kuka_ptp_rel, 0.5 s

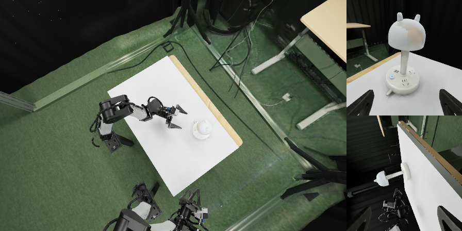R joints -55 82 28 -15 -73 34, 258 -320 119, 85 45 -28, -33 4 -94, 93. L joints -11 118 44 69 44 0, 431 27 128, 57 -82 -7, -82 -57 7, 92. Camera 266 -119 1051, 14 21 -97, 83 -56 0

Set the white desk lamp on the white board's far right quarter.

R: GRIP(94.0)
L: PTP_REL {A1 1.45, A2 -1.61, A3 -1.97, A4 0.65, A5 1.30, A6 -0.21}
L: GRIP(92.2)
